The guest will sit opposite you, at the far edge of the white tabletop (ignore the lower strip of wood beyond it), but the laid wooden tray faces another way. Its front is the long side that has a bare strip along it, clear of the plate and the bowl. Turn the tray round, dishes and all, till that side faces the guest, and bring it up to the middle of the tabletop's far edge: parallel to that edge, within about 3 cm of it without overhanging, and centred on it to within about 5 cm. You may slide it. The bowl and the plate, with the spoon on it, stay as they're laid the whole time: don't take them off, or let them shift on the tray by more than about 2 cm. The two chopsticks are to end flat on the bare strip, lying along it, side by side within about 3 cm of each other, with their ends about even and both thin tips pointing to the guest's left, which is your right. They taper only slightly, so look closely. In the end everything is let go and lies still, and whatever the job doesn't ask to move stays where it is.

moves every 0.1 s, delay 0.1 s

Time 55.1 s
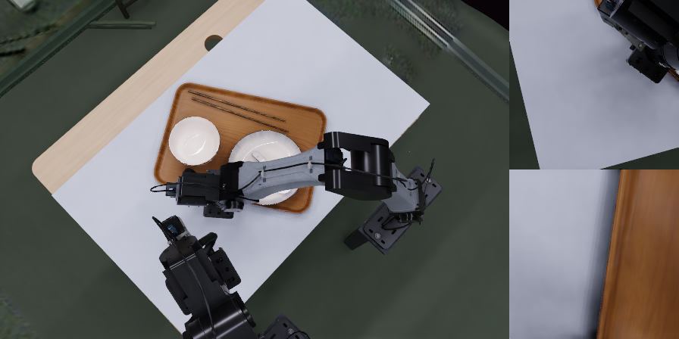C575 R478792312476596516503484599008 L477723269475588541586499552028

R526496497494461498493
R524496502495462498493
R525496506495461498493
R523496511496462499493
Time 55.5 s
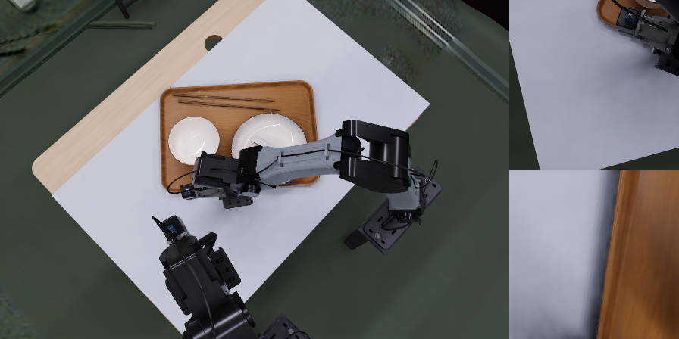C575 R485791316475597507476487596008 L477723269475588541586499552028

R522496514497462499493
R516496507498469500493
R513496507499472500494
R513496508499475500494
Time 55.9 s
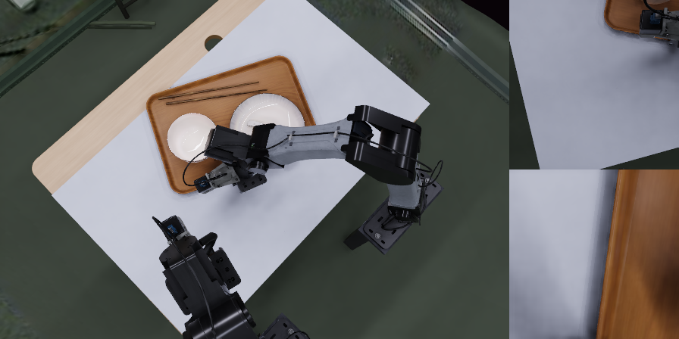C575 R490791323475597498454490588007 L477723269475588541586499552028

R513496508499477500494
R511496505500480500494
R510496504500483499494
R509496504500485499494
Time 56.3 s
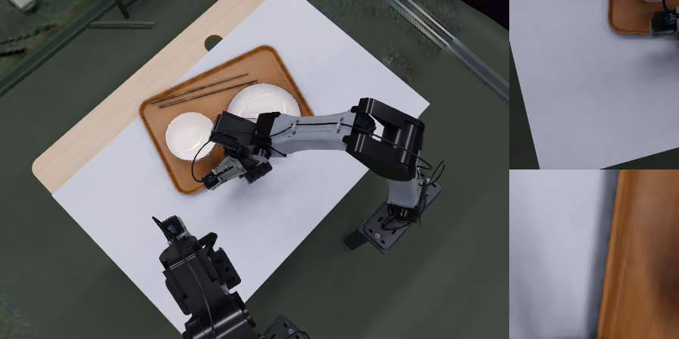C575 R492791327475597494441490580007 L477723269475588541586499552028

R508496505500486499494
R507496506500487499494
R506496505500488499494
R505496506501489499494
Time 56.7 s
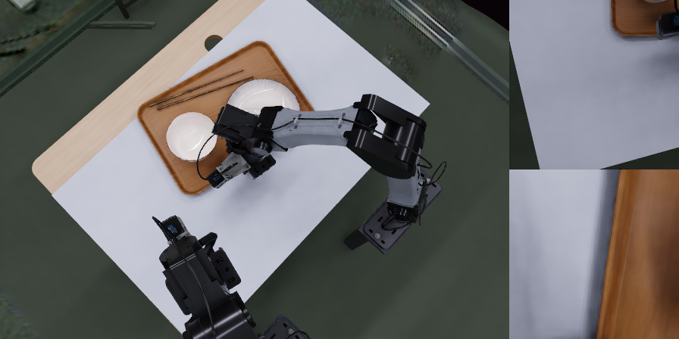C575 R493791329476597491435491576007 L477723269475588541586499552028

R504496506501489500494
R502496504501491500494
R501496503501492500494
R500496501501493500494
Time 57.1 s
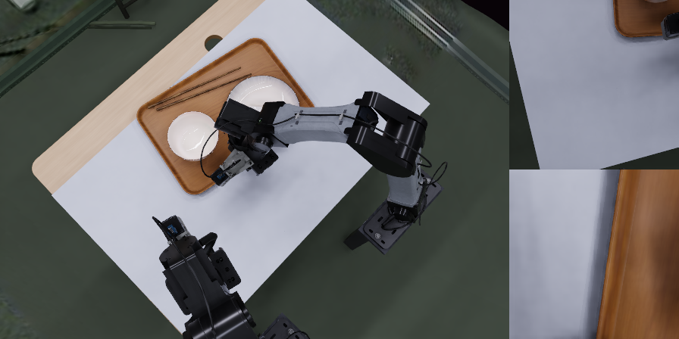C575 R495791330476597490432491573007 L477723269475588541586499552028

R500496501501494500494
R500496501501494500494
R500496501501494500494
R499496501501494500494
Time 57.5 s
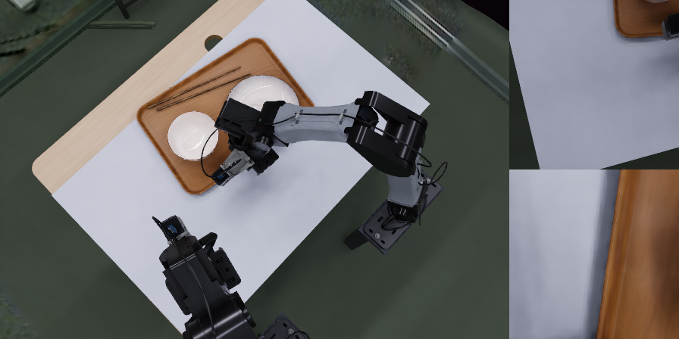C575 R495791330477597490431491572007 L477723269475588541586499552028

R498496500501496500494
R497497500
R496497500
R496497500
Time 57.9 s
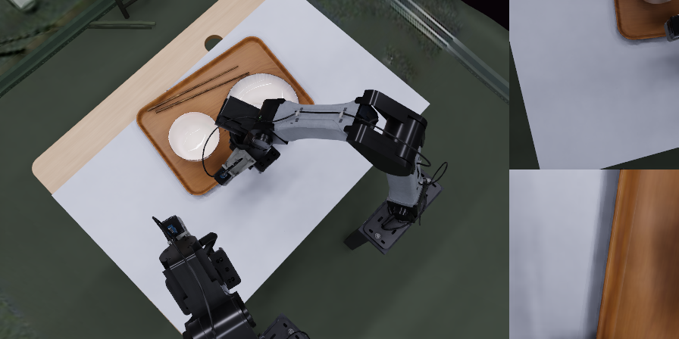C575 R496791331478597489429492570007 L477723269475588541586499552028

R496497500
R496497500
R496497500
R496497500
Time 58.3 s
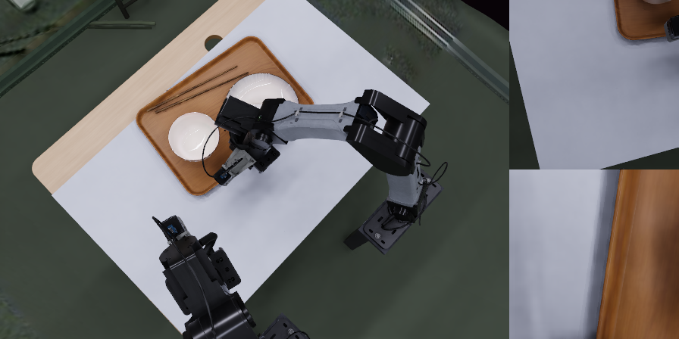C575 R496791331479597489428492569007 L477723269475588541586499552028

R497497500
R497497499
R498497500500499501494
R499497500500498501494
R501497502500495501494
R504497503500493501494
R506498504500491502494
R507498505499490502494
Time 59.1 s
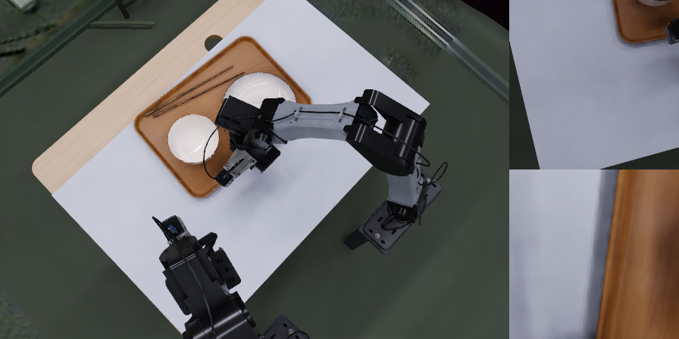C575 R496791331480597489425491565007 L477723269475588541586499552028

R508498504499492501494
R507498503498493501494
R505498501498496501494
R504498500498498501494
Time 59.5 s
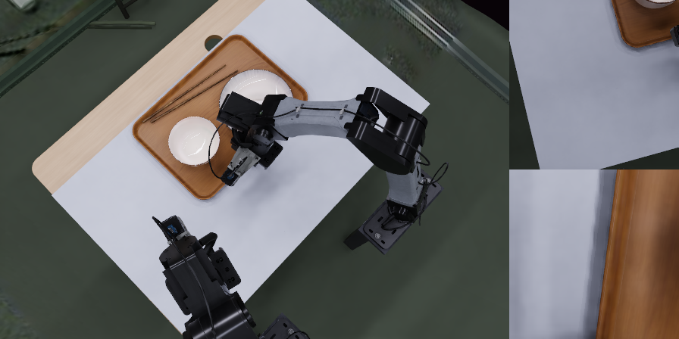C575 R498791333480597489420491559007 L477723269475588541586499552028

R503498499
R503498499
R503498500
R503498499
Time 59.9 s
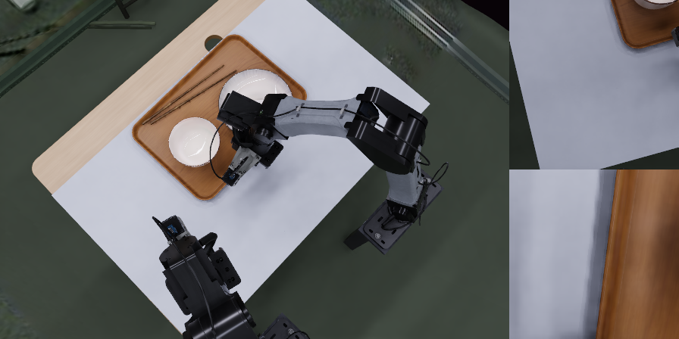C575 R498791333480597488419491558007 L477723269475588541586499552028

R503498499
R502498498
R502498498
R501498497
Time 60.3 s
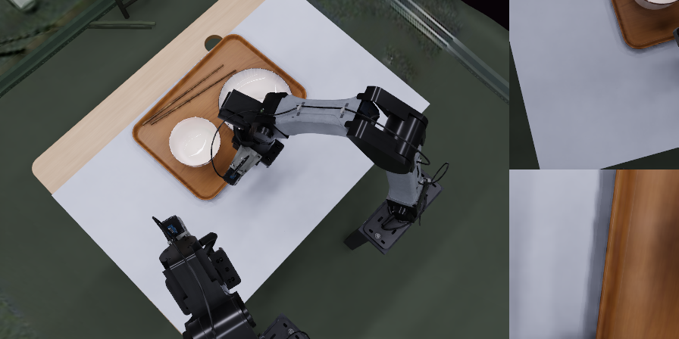C575 R498791333480597488418491557006 L477723269475588541586499552028

R501498497
R501498497
R501498498
R501499498
R501499498
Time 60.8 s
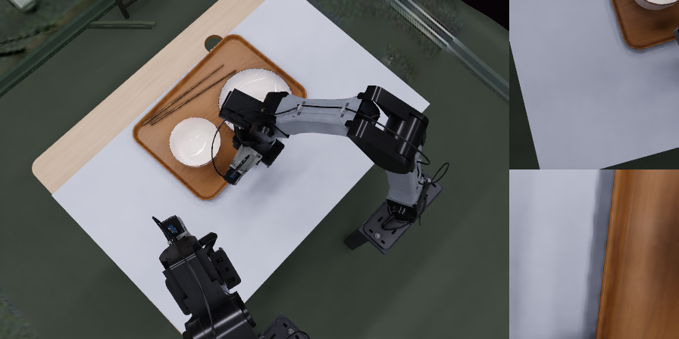C575 R498791333480597487419491557006 L477723269475588541586499552028

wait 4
R500502500
R502505500499501499495
R502506500
R502505500
R502505500499500498523
R502505500499500498523
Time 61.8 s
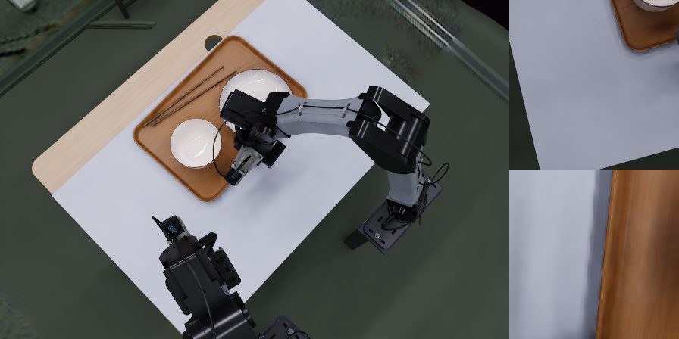C575 R499791332480597485419492558009 L477723269475588541586499552028

R501505502500501498515
R502506505503501497500
R503506506503501497500
R503506506503501497500
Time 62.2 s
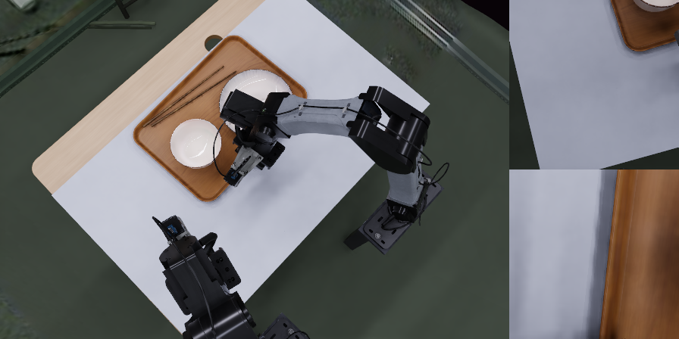C575 R498790331479596483419492558028 L477723269475588541586499552028

R503503506503501497500
R504499506502501498500
R503492506
R502485506
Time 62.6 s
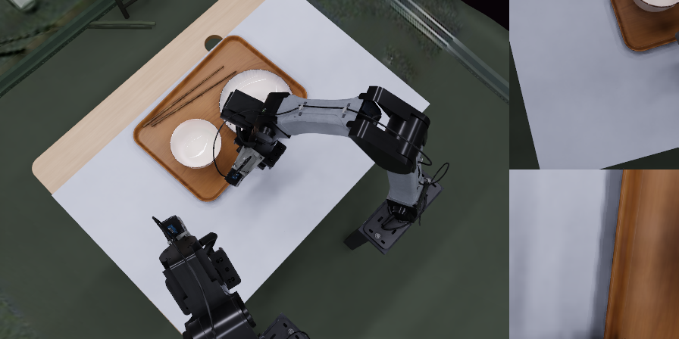C575 R500791331481597484419494558028 L477723269475588541586499552028

R500476508
R499469511503500503500
R493465511505500504500
R488464510506499505500
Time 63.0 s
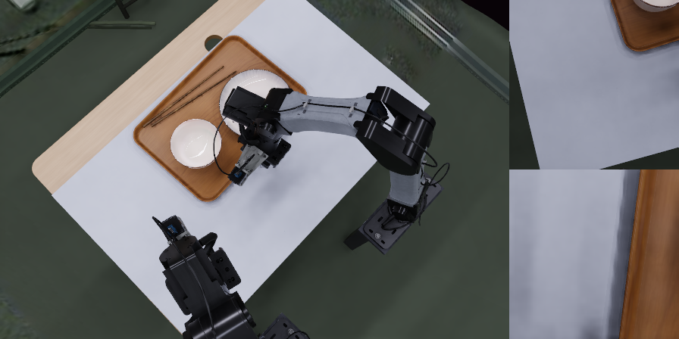C575 R503786331485597482419498558028 L477723269475588541586499552028

R475457508511497504500
R466451507515496504500
R450461505521495505500
R444478504524496504500
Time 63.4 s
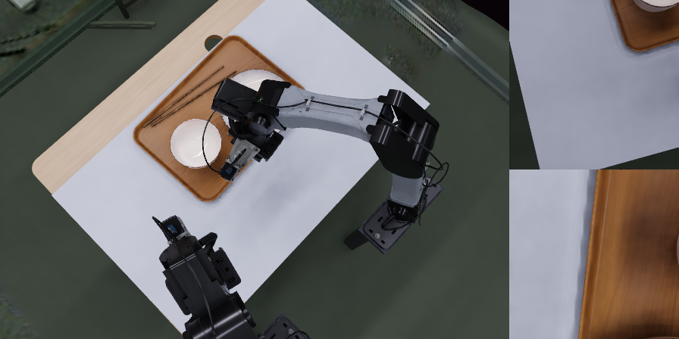C575 R495772332481598491417489555028 L477723269475588541586499552028

R456500505520499500500
R471515507516501497500
R485513510511503498500
R489506510508502500500
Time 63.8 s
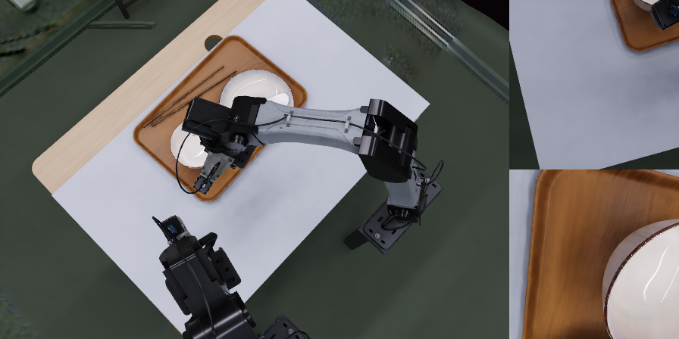C575 R483770331480598506415479548028 L477723269475588541586499552028

R491501507505502501500
R491501505504501501500
R491501504503501501500
R491501503
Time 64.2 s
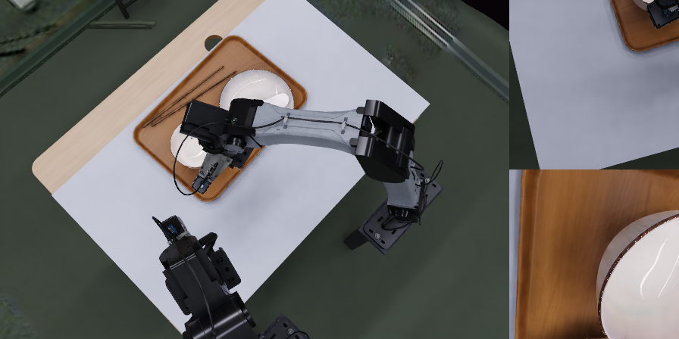C575 R482771332480598510415478548028 L477723269475588541586499552028

R493502502
R497503501
R498502501
hold
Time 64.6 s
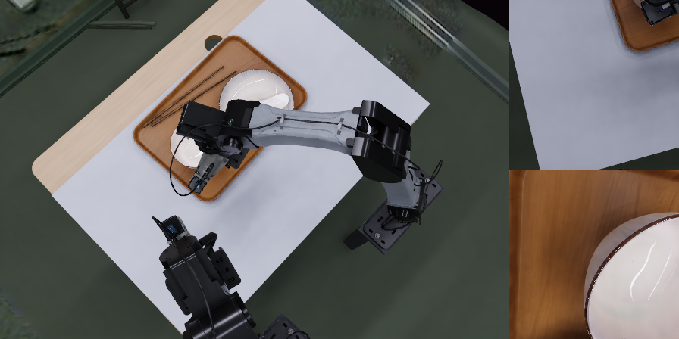C575 R481771333480597512416476548028 L477723269475588541586499552028

hold
hold
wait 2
R499507499
R498514498
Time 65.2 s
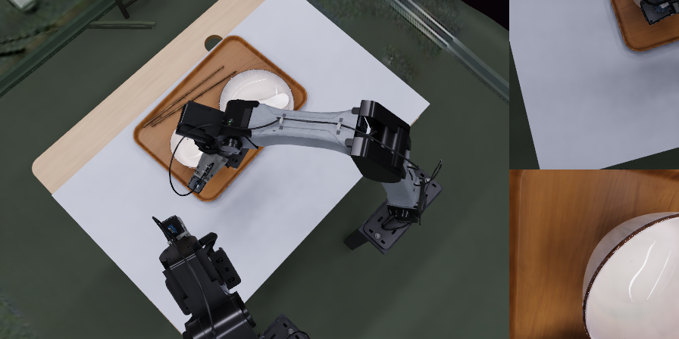C575 R480771333479597513416476548028 L477723269475588541586499552028

R501515498
R506519497499501497500
R509521496499501496500
R510523496499501496500
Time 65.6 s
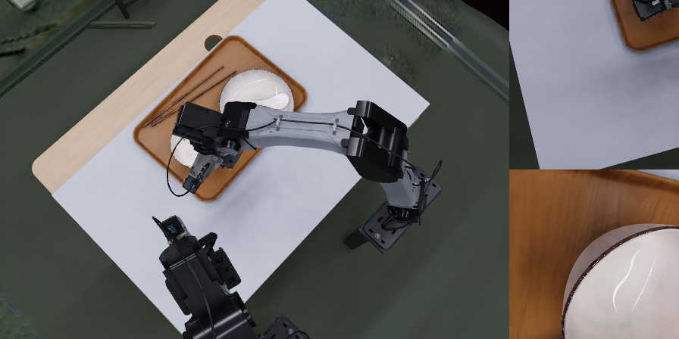C575 R477773333476596513417472548028 L477723269475588541586499552028

R511523496498501495500
R512519497499500495500
R511521497498500495500
R511524498498500495500
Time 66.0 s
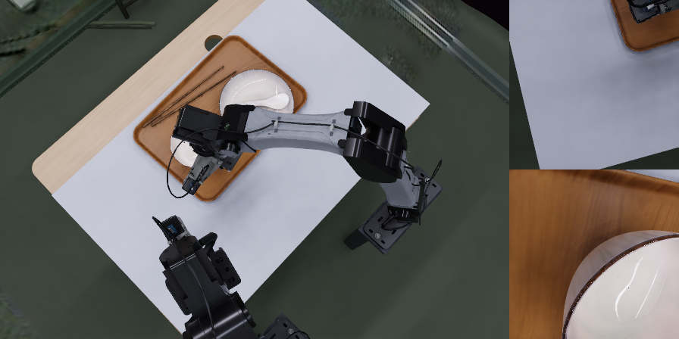C575 R476774333475596514417471549028 L477723269475588541586499552028

R512524497498500494500
R514522497498500494500
R513518498499500495500
R514517498499500495500
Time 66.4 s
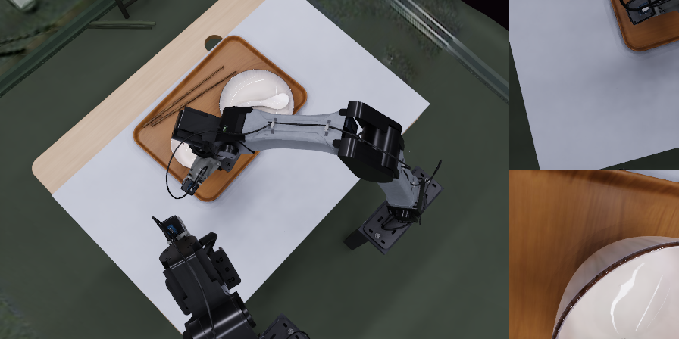C575 R475777333475596514417471549028 L477723269475588541586499552028

R514516497498500494500
R514515497498500494500
R514515497498500494500
R514513497498500495500
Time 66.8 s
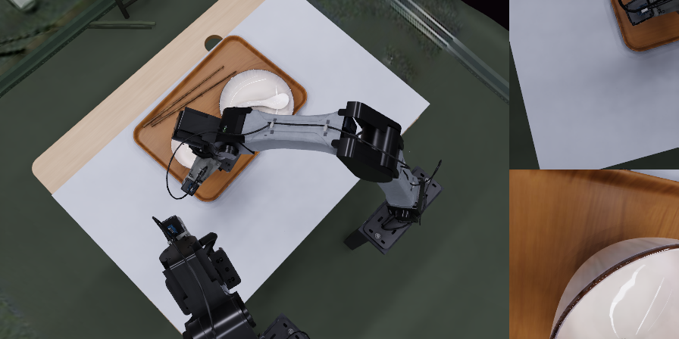C575 R476778333475596514417472549028 L477723269475588541586499552028

R512512497498500495500
R508507498499500497500
R504503499
R503501500
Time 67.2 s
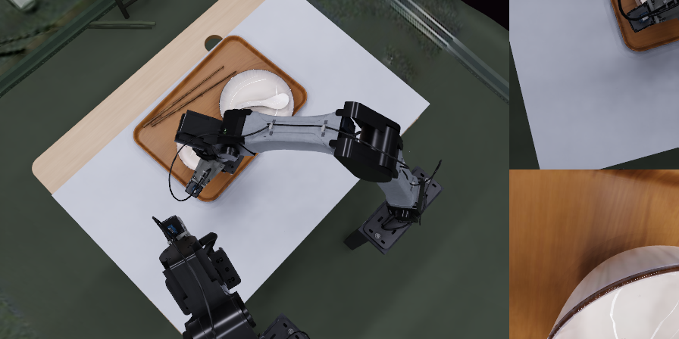C575 R478781333479597514416475549028 L477723269475588541586499552028

hold
hold
hold
R499499500500500500494
R499498500500500500494
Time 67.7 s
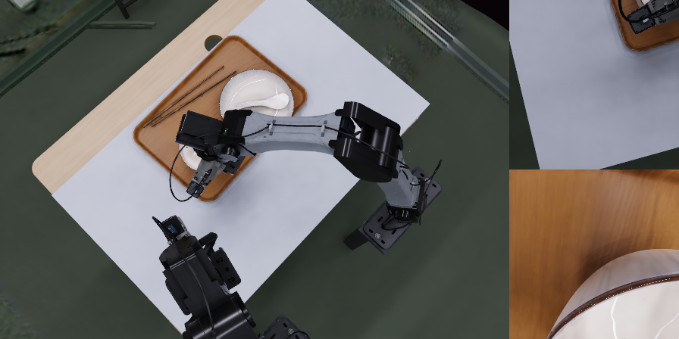C575 R479782332479597513416476549027 L477723269475588541586499552028

R498498501500500501489
R496498502500500501492
R495498502500500500490
R494498502500500500493
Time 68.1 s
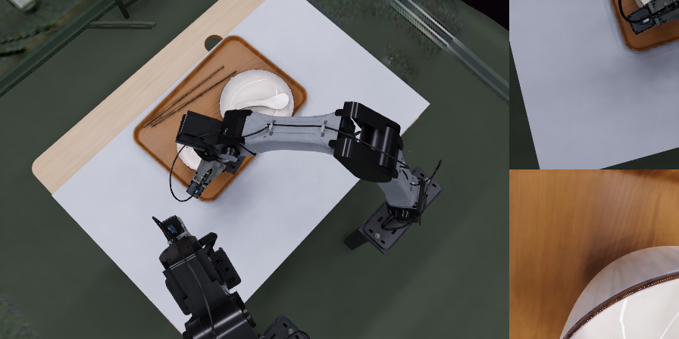C575 R479782332480597513416476549013 L477723269475588541586499552028

R490493503500500503500
R487486504501500505500
R487476504501500507500
R487467504502500510500
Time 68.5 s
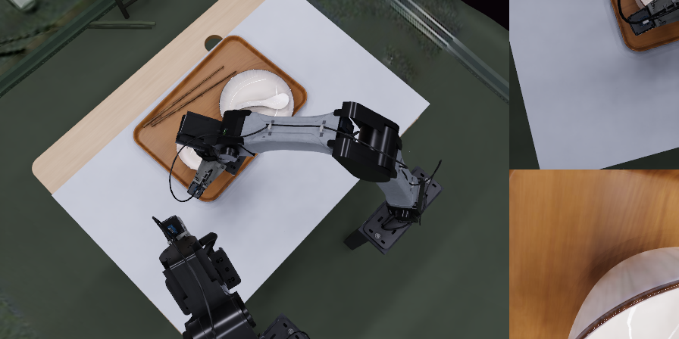C575 R479782332481597513416477549007 L477723269475588541586499552028

R493462500502500508500
R500455497501500507500
R501460496501500505500
R498467497501500505500
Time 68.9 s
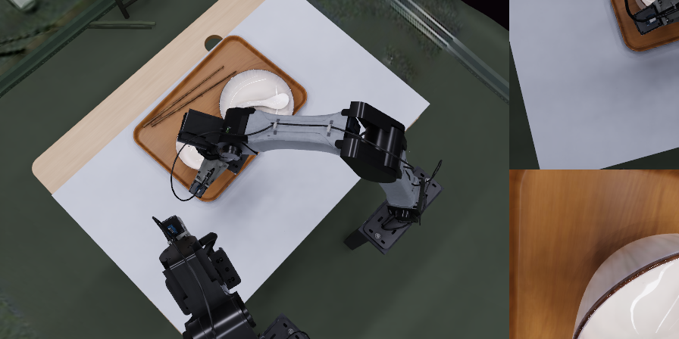C575 R481778332482597513416478549007 L477723269475588541586499552028

R496475497501500504500
R496478497500500504500
R493477498501500505500
R490476499501500506500
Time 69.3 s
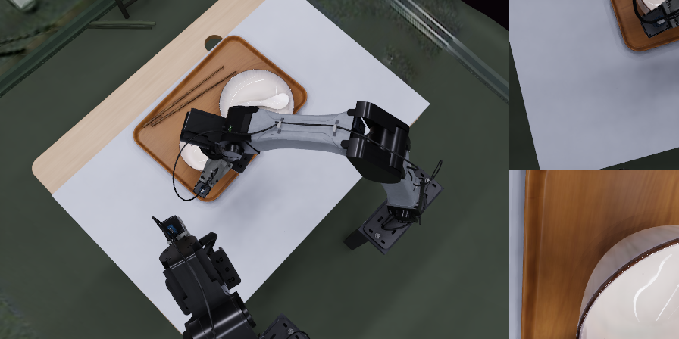C575 R484776331485598512415481549007 L477723269475588541586499552028

R488476499501500507540
R488477499501500507540
R489479499501500507528
R488479499501500507510
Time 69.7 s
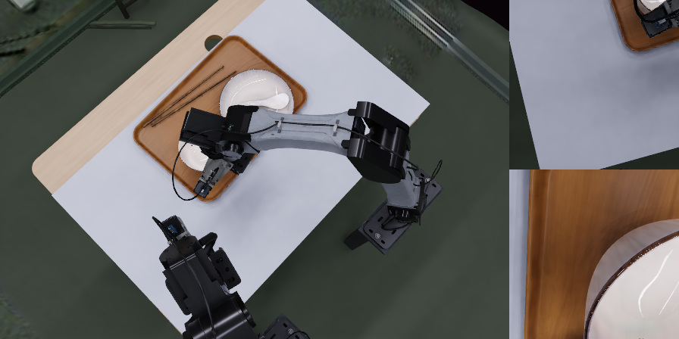C575 R484776331486598512415482550048 L477723269475588541586499552028

R490480499501500507505
R493484499501500505500
R497492499
R498499499
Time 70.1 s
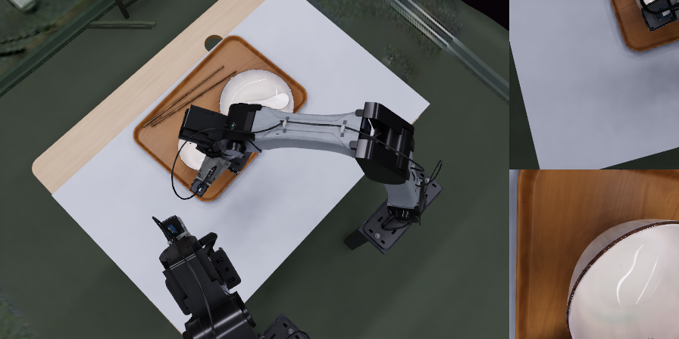C575 R482771331480597513416476549055 L477723269475588541586499552028

hold
hold
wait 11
R498496511499502500467
R495490521498504501467
